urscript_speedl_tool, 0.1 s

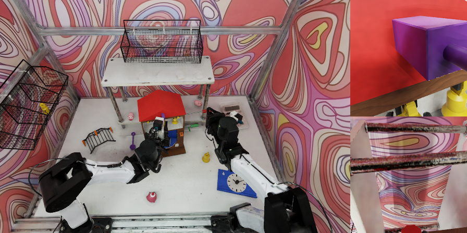R 145 611 524, -20 13 97, 3 99 -13, 14. L -57 636 474, 20 -2 98, 98 7 -20, 22. Camera 873, 0 78 63, 100 1 0

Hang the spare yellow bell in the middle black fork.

speedl(in_tool([0.000, 0.000, 0.000, 0.00, 0.00, 0.00]), a=5) # right
rq_move(222) # right
speedl(in_tool([0.005, 0.003, -0.006, 0.00, 0.00, 0.00]), a=5) # left
rq_move(220) # left
